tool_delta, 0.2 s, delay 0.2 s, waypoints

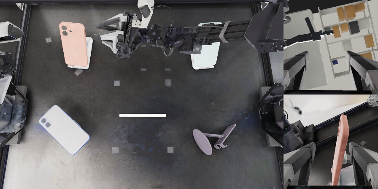R -133 653 377, -99 1 11, 10 39 91, 44. L -291 445 93, 10 51 -85, 97 -23 -3, 49. Camera 805, -1 96 28, 100 1 0

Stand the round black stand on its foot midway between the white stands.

R468478444490479496506 L499500500500500500501
